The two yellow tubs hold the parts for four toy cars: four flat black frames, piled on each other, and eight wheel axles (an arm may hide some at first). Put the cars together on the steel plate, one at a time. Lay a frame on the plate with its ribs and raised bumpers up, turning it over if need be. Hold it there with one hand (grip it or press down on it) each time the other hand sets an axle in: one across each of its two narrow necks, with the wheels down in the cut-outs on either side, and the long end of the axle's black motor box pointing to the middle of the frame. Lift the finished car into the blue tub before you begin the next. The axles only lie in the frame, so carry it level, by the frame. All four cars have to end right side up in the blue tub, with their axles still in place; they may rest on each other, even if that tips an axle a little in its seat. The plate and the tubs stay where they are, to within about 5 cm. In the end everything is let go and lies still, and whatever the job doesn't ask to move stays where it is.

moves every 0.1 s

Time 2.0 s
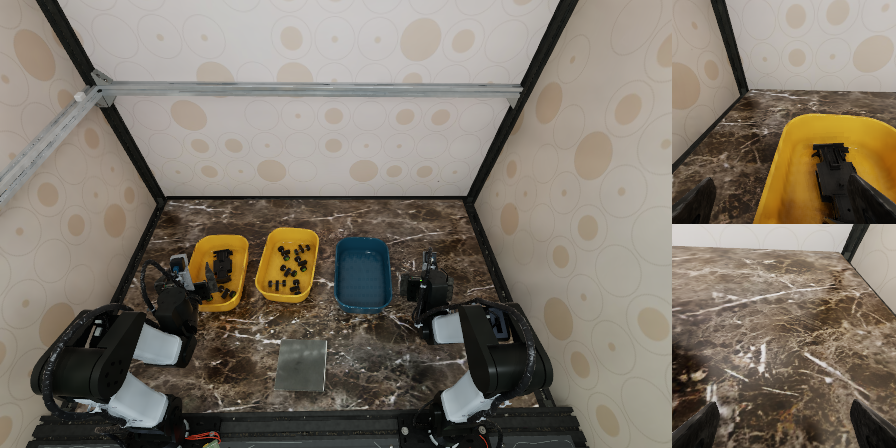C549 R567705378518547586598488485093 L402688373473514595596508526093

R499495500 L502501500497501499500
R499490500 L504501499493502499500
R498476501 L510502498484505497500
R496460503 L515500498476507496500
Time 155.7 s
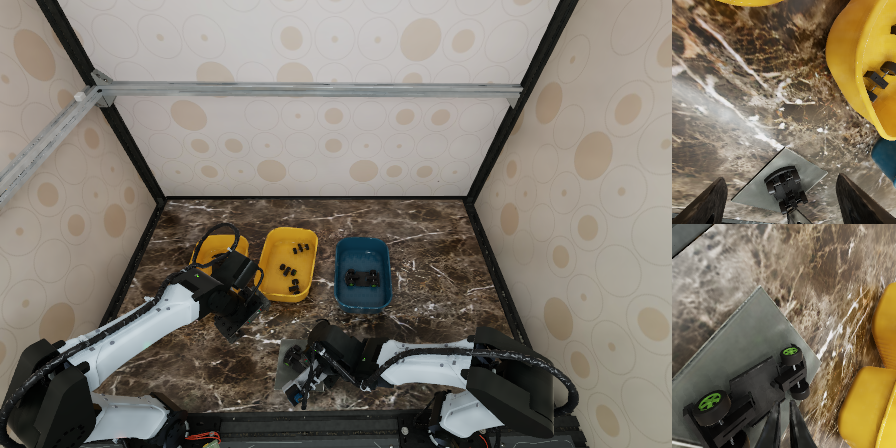C549 R481705317439576522447440560011 L449694338520596519570472565078

R495475505474534501518 L444491542521537518507
R497481504469540499513 L444490544521538521505
R498487503468545497519 L448489545520539523507
R500493502467548494513 L451487547520538524505
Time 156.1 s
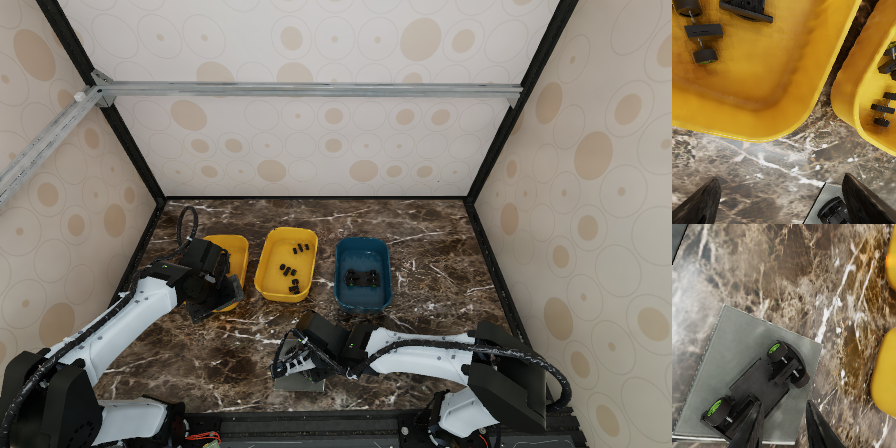C549 R481702318450585520474464590034 L430693348512595529590478537087

R502494502470551493519 L455488548518536523506
R503493502472552493513 L458490550517535523500
R503493502476550493517 L468496544514529520500
R503495501479548493511 L477501537512523516500
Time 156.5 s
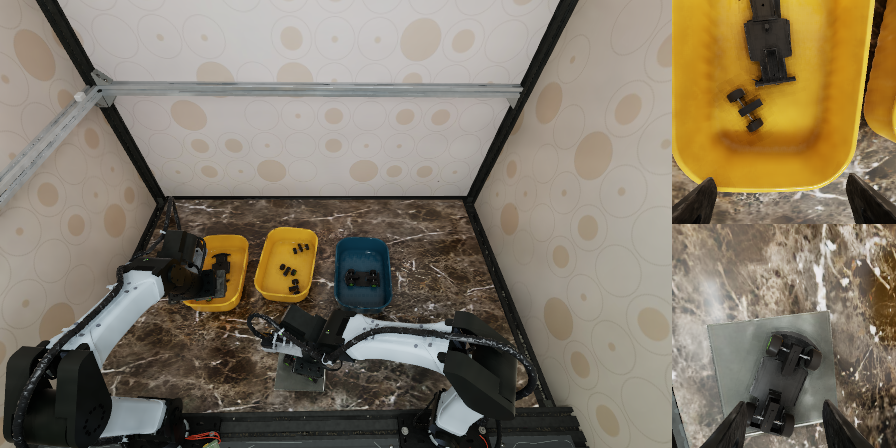C549 R481703317469594514519491598057 L417693357505593536599492508091

R502498501485539494510 L489502529510516511500
R501500501490531496505 L494504523508510507500
R500499501495519499500 L497505517506505505500
R496497502499511501500 L498505513504502504500
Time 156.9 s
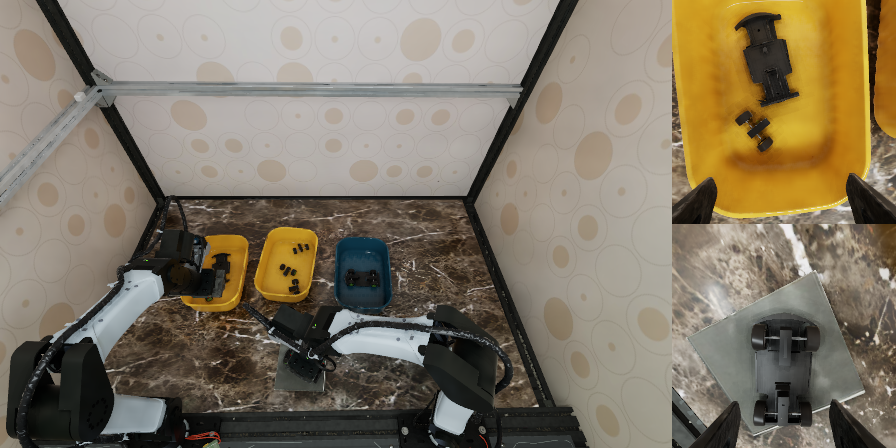C549 R484706317481598510547500588064 L415693361504591540600497497091

R492492504501505503500 L498503513503501503500
R491491504502502503500 L498501512503501502500
R491491505503500503500 L498501512503501502500
R491490505503500504500 L499500512503500502500
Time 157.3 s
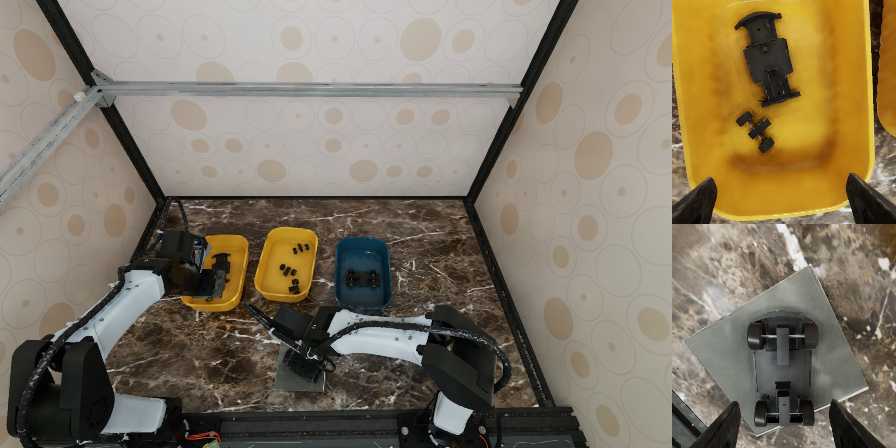C549 R484707316482598510550501587064 L415694361503591540600498497091

R490490505503499504500 L499500512503500502500
R490490505503499504500 L499500512503500502500
R490490505503499504500 L498500512503500502500
R490490505503499504500 L499500512503500502500
R490490505503499504500 L499500512504500502500
R490490505503499504500 L499500512503500502500
R490490505503499504500 L499500512503500502500
R490490505503499504500 L499501511503500502500
R491491504503499503500 L499501512503500502500
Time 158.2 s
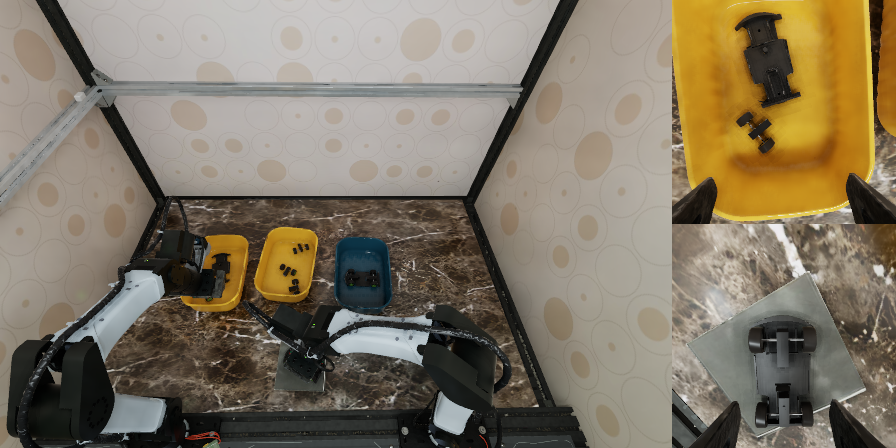C549 R484706317481598511550500587064 L415694361503591541600498497091

R494493503502499503500 L499501512503500502500
R496496502 L499500512503500502500
R498497501 L499501511503500501500
R498497501 L499501512503500501500
R498497501 L499500512503500501500
R498497501 L499500512503500502500
R498497501 L499501511503500502500
R498497501 L499500512503500501500
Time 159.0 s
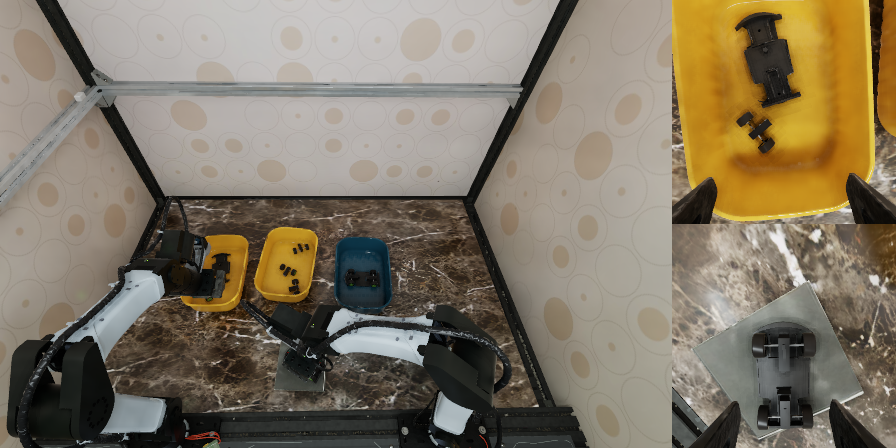C549 R482705317479597512550500587064 L415694361503591541600498497091

R499497501 L499500512503500501500
R499498501 L499501511503500502500
R499498500 L499501511503500502500
R500498500 L499501512503500501500
R500500500 L498502517503499501500
R500502500 L498503522503498501500
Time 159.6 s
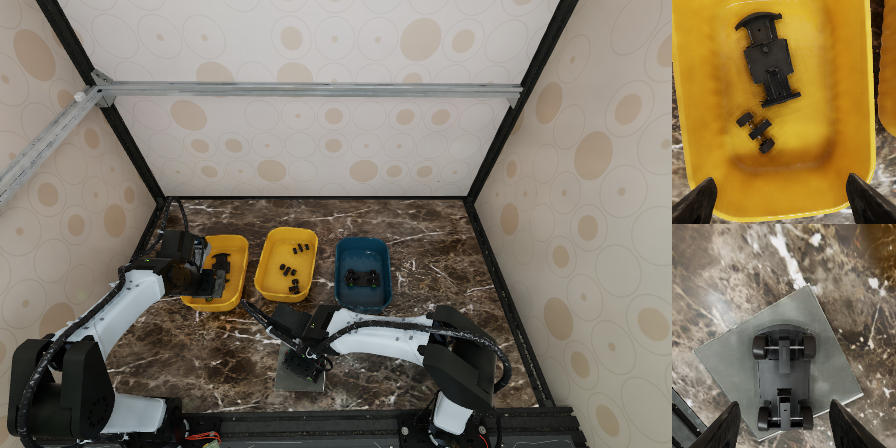C549 R482705318478597512550500587064 L415695361503592540600498497091

R500508500 L496507539502494501500
R501513499 L493507555503490501500
R502520498 L491507574505486501495
R505525497499499498500 L489508581505483501495
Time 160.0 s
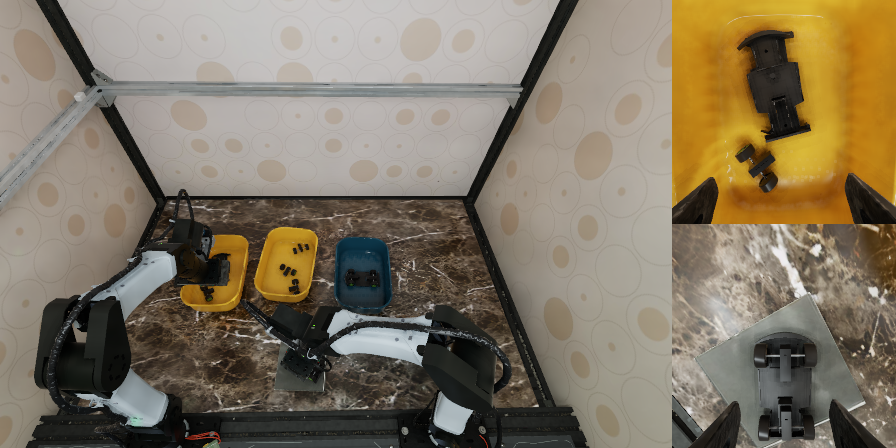C549 R480706318476596513550501587064 L414700373500593536600499504088

R505529497499499497500 L489510580505482501493
R505530497499499497500 L489511575505482501493
R504529497499499497500 L490513560504484501493
R504526497 L491514548503486501493
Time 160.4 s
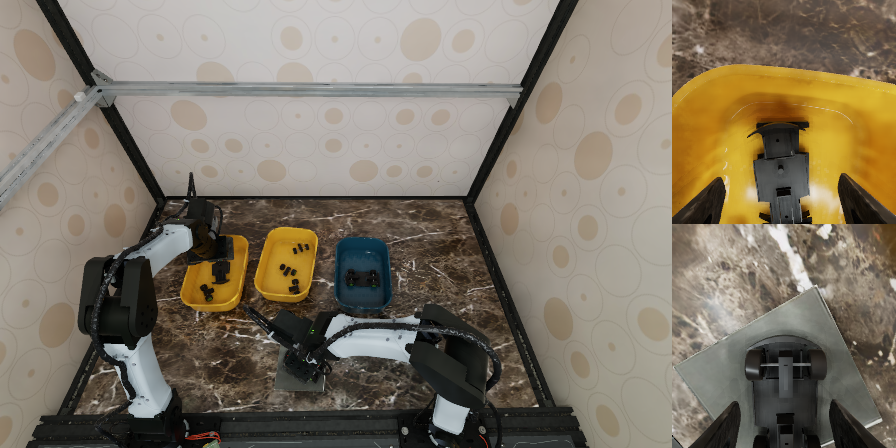C549 R481712318477596513550500587064 L412705393495593536598498518078

R504521498 L492515531502490501493
R505518497 L493516521502493502493
R506515497 L495516513502495502493
R506514497499499497500 L496515514503496502493
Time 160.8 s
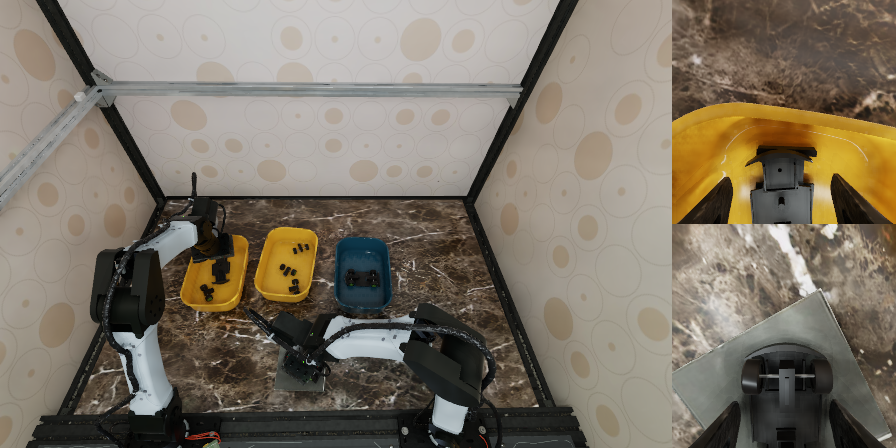C549 R480714318476596513549501587064 L411708397493594535597499522069

R507513496499499497500 L497513514504497502494
R508513496499499496500 L497513512503497502500
R509513496499499496500 L497511510503497502500
R508512496499499496500 L497511508502497502500
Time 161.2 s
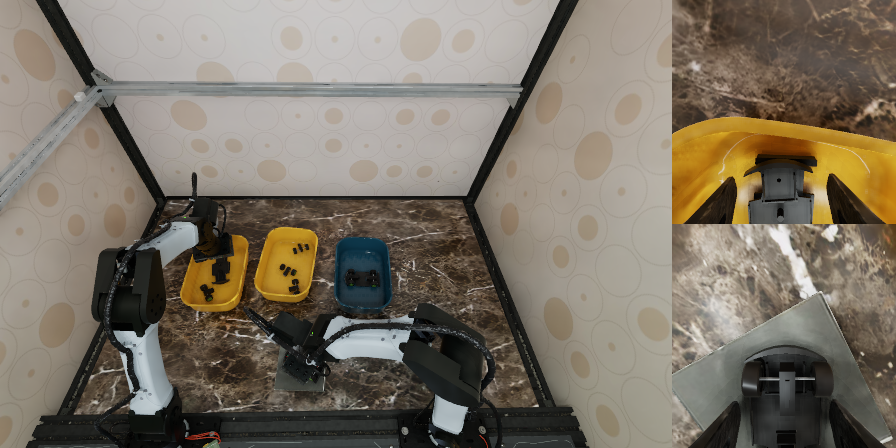C549 R480714318475596514549500587064 L411709398493593536597498523064

R509512496498499496500 L497511508502498502500
R509512496498499496500 L497510508
R509512496498499496500 L497510508
R509512496498500496500 L498510507
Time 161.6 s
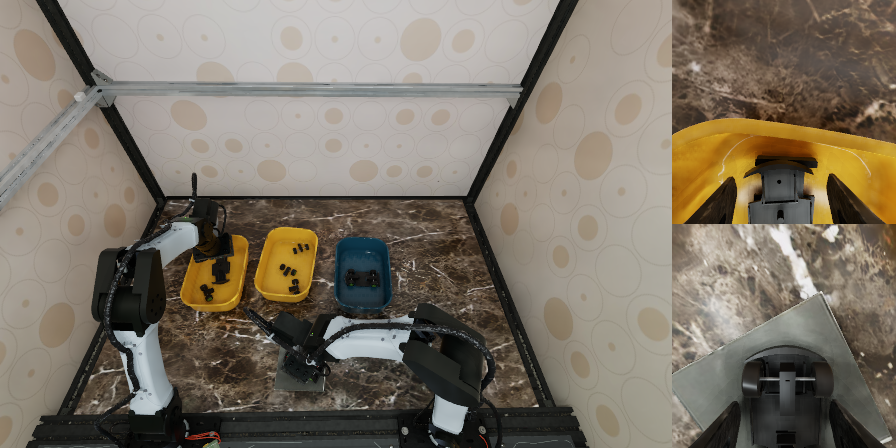C549 R480714318475596514549500587064 L411710399493593537597498524064

R509512496498500496500 L498510507
R508511496498500496500 L498509506
R507510496499500497500 L498506505
R507510496499500497500 L499505505
R507511496499500497500 L499505505
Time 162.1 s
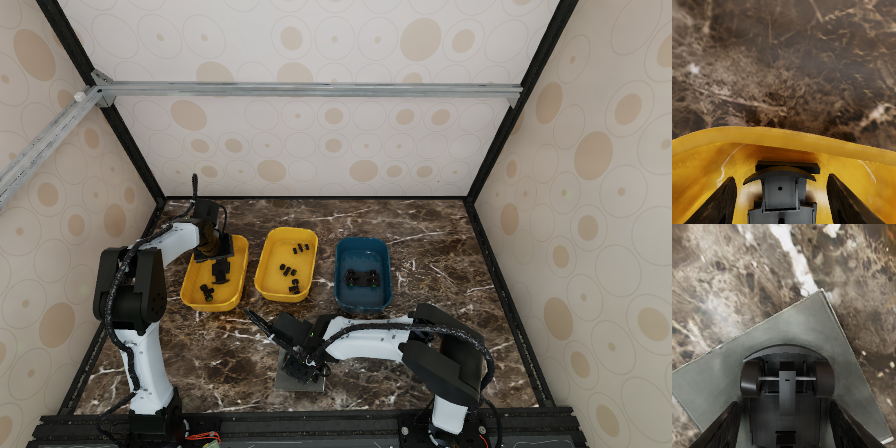C549 R480715318475596514549500587064 L411711399492593537597499524064

R507511496498500497500 L499505505
R507510496498500497500 L499505505
R507510496498500497500 L499505505
R507510496498500497500 L499505505
R507510496498500497500 L499505504
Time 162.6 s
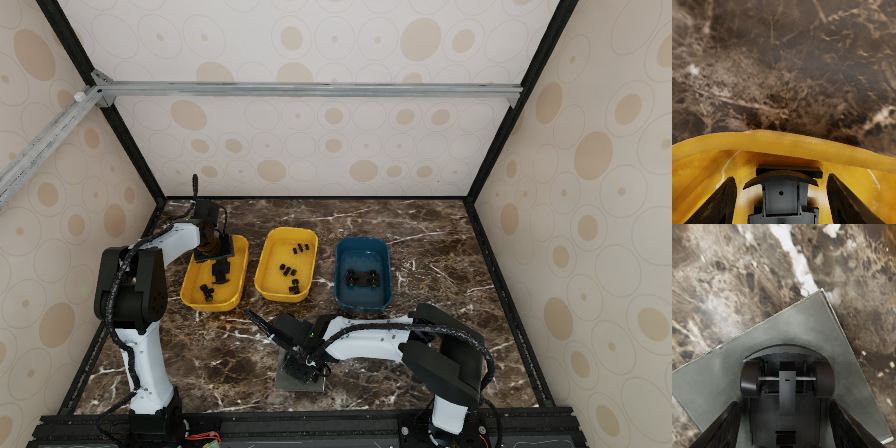C549 R480715318475596514549500587064 L410712399491593537597499525064

R507510496498500497500 L500502503
R507510496498500497500 L500500502
R507510496498500497500 L501499502
R507510496498500497500
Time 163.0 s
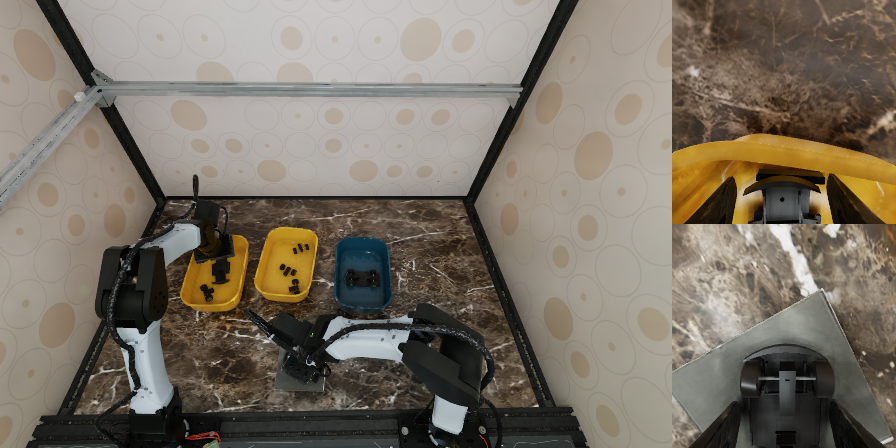C549 R480715318475596514549500587064 L410712400491592537597500525064

R507510496498500497500
R507510497498500497500
R507510497498500497495
R507510497499500497495
R507510497499500497493
R508510496498500496493
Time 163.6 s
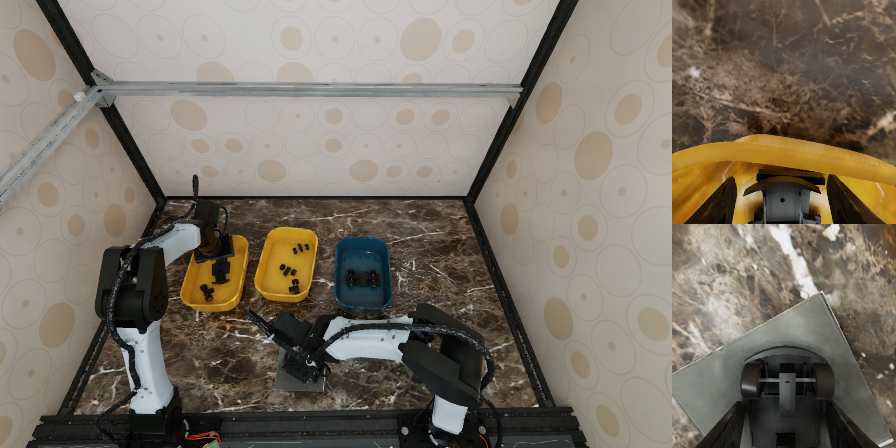C549 R480715318475596514549500587057 L410712400490592537597500525064

R508510496498500496493
R509510496498500496493
R509510495498500496493
R509510495498500496493
